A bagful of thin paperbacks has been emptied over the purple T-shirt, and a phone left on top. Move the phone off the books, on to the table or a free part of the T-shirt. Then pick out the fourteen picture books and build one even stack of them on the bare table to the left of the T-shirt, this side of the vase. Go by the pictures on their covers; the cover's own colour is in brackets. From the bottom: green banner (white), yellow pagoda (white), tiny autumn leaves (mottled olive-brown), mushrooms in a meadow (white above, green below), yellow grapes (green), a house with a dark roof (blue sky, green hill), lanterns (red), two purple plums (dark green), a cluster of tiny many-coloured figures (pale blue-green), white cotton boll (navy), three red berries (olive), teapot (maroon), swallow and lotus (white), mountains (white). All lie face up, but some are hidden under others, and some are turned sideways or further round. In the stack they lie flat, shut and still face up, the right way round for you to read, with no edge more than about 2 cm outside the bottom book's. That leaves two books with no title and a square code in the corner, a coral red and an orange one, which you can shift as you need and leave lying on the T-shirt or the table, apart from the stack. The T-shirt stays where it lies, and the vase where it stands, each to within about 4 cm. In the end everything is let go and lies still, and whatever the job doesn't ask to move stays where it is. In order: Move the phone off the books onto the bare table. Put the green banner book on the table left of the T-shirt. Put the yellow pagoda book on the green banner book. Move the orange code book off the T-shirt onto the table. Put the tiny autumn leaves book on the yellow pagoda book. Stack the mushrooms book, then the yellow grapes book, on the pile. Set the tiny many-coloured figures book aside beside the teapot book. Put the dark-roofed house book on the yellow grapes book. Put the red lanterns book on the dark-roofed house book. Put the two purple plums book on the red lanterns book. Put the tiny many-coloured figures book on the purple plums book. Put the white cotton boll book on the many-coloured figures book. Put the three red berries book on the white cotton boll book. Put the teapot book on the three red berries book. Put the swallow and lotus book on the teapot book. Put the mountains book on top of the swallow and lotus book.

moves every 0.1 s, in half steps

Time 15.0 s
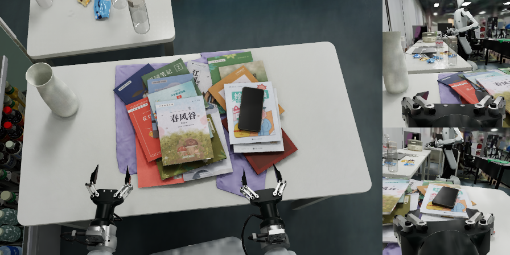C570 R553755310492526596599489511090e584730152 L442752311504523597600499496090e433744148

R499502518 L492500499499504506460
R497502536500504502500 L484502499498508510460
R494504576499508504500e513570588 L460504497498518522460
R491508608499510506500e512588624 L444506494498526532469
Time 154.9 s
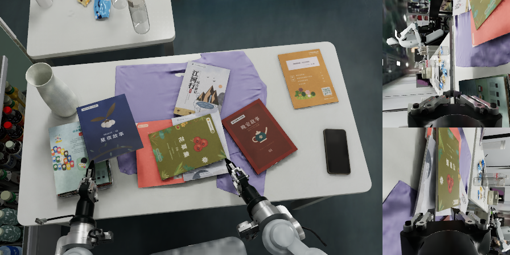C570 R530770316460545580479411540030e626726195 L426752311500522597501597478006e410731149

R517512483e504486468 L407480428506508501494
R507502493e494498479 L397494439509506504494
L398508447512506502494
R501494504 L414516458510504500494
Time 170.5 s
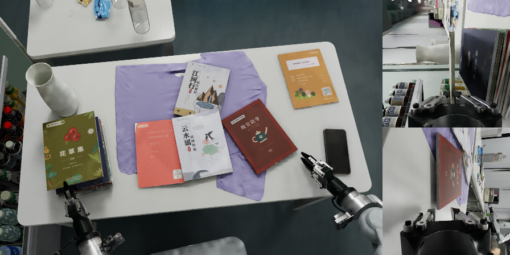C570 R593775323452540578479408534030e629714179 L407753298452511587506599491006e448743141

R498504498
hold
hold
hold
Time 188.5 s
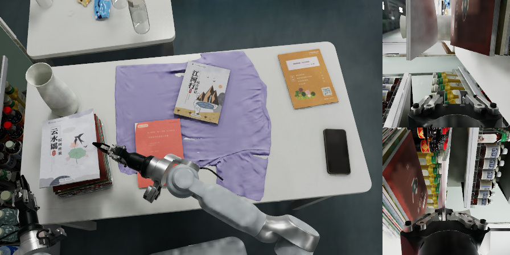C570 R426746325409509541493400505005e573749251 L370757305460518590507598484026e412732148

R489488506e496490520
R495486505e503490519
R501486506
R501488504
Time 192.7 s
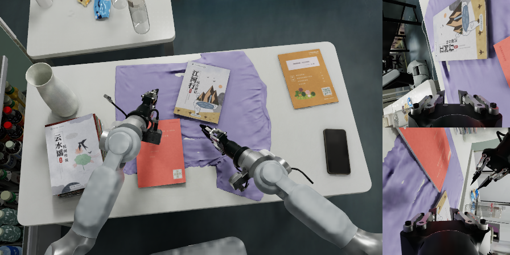C570 R512770347438542566472409531026e624727236 L477762377523559577480580444026e421738237

R600532520496516497500e523488462 L597534569500518498500
R583530515496514497500 L588532565501516496500
R555522510498508498500 L572528554498514498500e534466559
R537518507 L557524543498510498500e523462551
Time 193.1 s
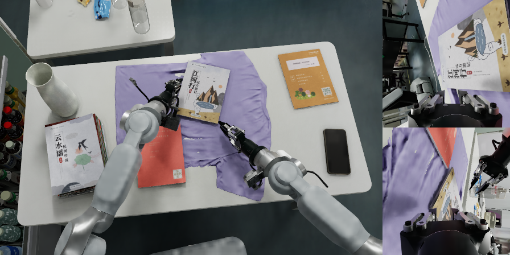C570 R526773350444543571473410533026e628725231 L495767389534558574476582447026e432734249

R518516501 L531514530500506500500
R511514498 L521514516500506500500
R505512497 L509506508
R505510497
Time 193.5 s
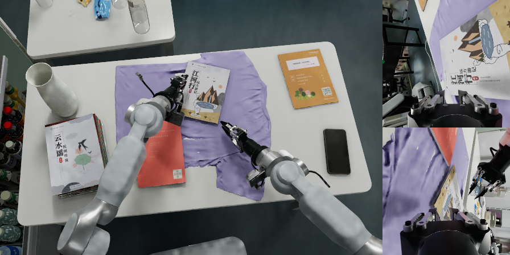C570 R527773351444543571473410533026e628724230 L499769392536557573474582449026e434731253

R505510497
R505510497
R503508496
R502504498
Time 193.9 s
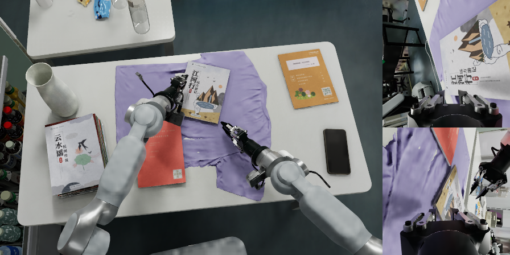C570 R528774350444543571473410534026e628724230 L499769392536557573474582449026e434731253

hold
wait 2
R495508505502502502500 L502514498
R492514511505502505500 L503526496
R490516510505500505500 L503532494
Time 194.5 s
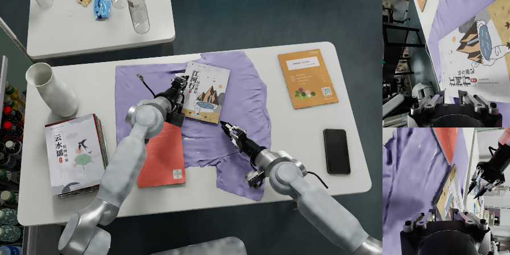C570 R527775351444541572475409532026e627726230 L499771392537557573474582449026e435731253

R494516509504500503500 L501528496
R494508509504500503500 L502520498e489490506
R493506507 L500518498e484486507
R497506506 L492516501
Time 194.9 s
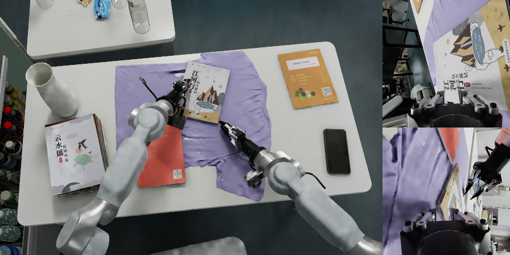C570 R527778353443539572476408531026e625728230 L501775391537557573474582449026e434730253

R495506503504500501500 L492516501
R495504503 L494516501
R496504501 L496512499
L500508498e495494503
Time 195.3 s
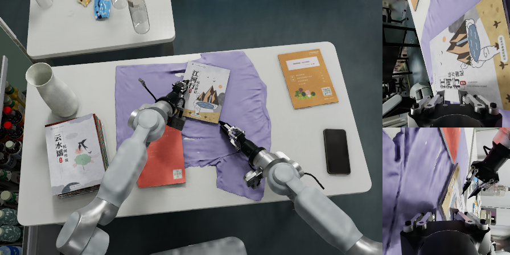C570 R527779353443538573476407530026e624729230 L500777391537558573474582448026e433730253

Le493494503
L493500503
L491500503
L491500503
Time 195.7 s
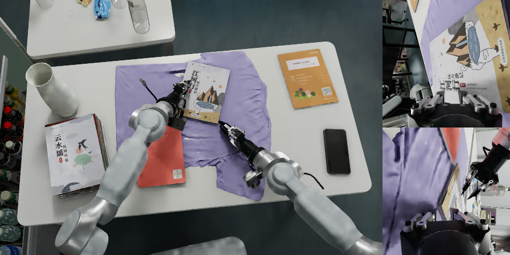C570 R526779353443538573476407529026e624729230 L500778391537558573474582449026e433730254

L494500501
hold
hold
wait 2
R500502500 L500504500
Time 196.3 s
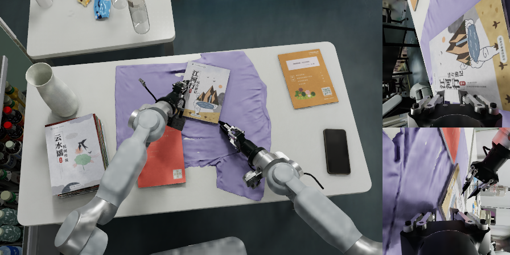C570 R526779353443538573477407529026e624729230 L500778391536557573474582449026e433729254

R500506500 L500506500
R500506500 L500508500
R500506500 L502506498
R500504498 L505504497
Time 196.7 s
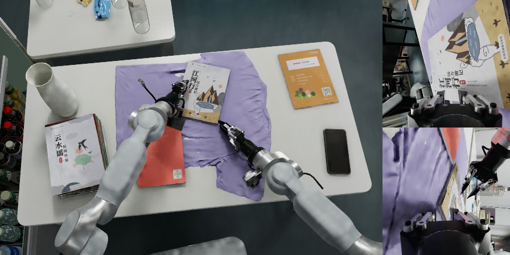C570 R526779354443537573477407529026e624729230 L499778392536557574474582449026e433730254

R500504498 L505504497
R500504498 L505504497
R500504498 L503504496
R500504498 L502504498
R500504498 L502504498
R500504498 L502504498
R500504498
R500504498
R500504498
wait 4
R497502504
R495502507
R492502509
R492504511
R492504511
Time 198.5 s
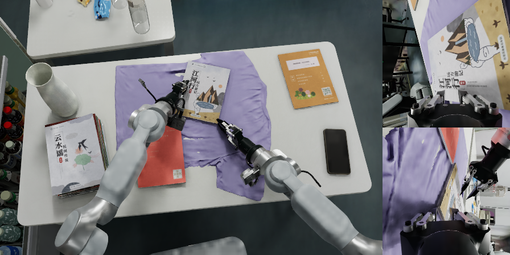C570 R525779355443537573477407529025e622730232 L500778392536557574474582449026e433730254

R492504509
R500500500
R500500500
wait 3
R505498497
R509496494
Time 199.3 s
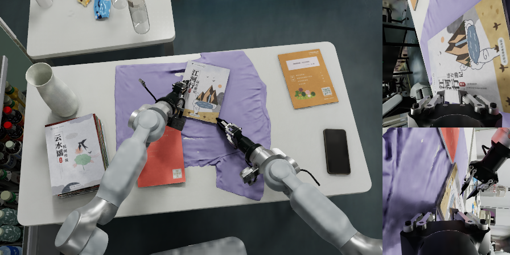C570 R524779356443537573476407529025e622730233 L500778392536557573474582449025e433730254

R524488500
R535482510502498500500
R538472558502496500500
R537462600504496503500
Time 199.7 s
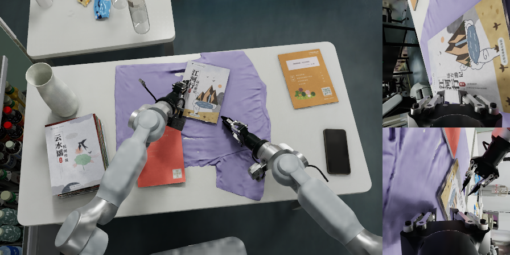C570 R530778361440539570475408530026e623728235 L500778392536557573474582449025e433730254

R540460625506498501500
R533470622504498503500
R528482617504498503500
R524492612504496503500
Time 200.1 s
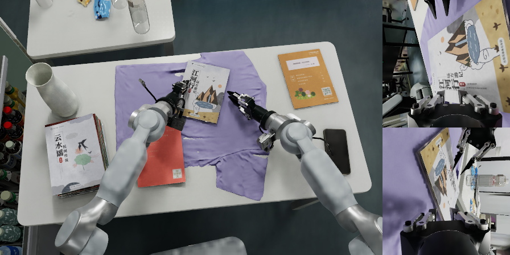C570 R535776383437538568474408528026e615729249 L500778392536557573474582449025e433730254

R522498604
R521500599502500500500e436498574
R509500563
R502494533
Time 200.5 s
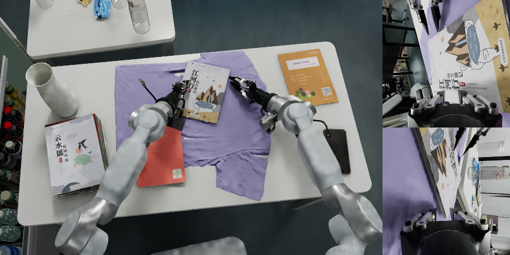C570 R537779397437539567473408528026e605729261 L500778392536557573474582449025e433730254

R499492514
R497492508
R497492506
R497490506
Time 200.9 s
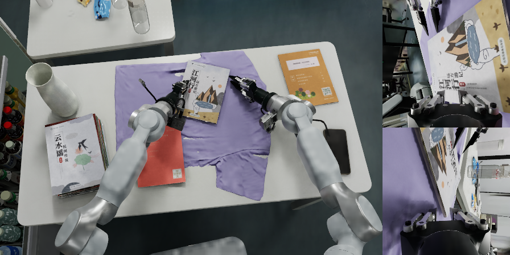C570 R537779398437538567474408528026e605729262 L500778392536557573474582449025e433730254

R497490504
R497490504
R497490504
R497490504
R497492504
R497492504
R499492504
R500494502
R500494502
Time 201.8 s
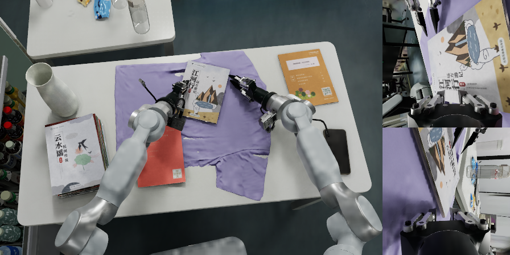C570 R537779398437538568474407527026e604729262 L500778392536557573474582449025e433730254

hold
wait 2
R500504502
R499508504
R490510510
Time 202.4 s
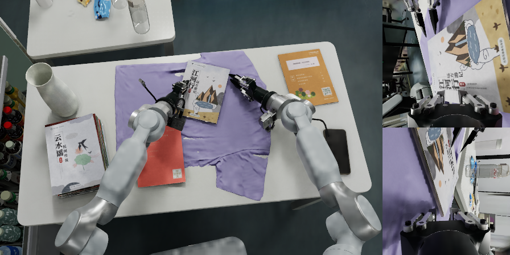C570 R537779399437537568475407527026e603729263 L500778392536557573474582449025e433730254

R481508515
R476504520
R480504521
R481502492
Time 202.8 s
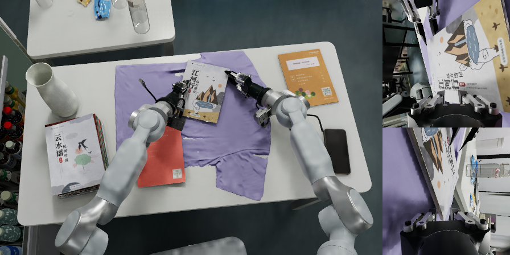C570 R533779403437537568474407527026e600729265 L500778392536557573474582449025e433730254

R482498462
R477500445 L500502498500500500505
R475498447 L500500498500500500505
R482498466
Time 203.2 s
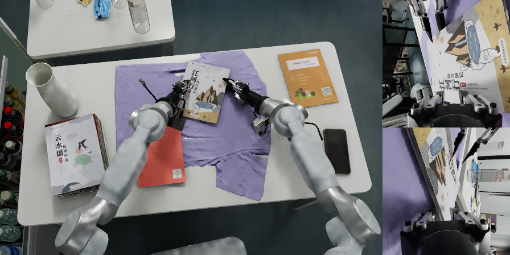C570 R531779395438538568474407527026e605731259 L500778391537557573474582449028e433730254

R481496470
R481496468 L498504500
R480498466 L498504500
R484498479 L496504499
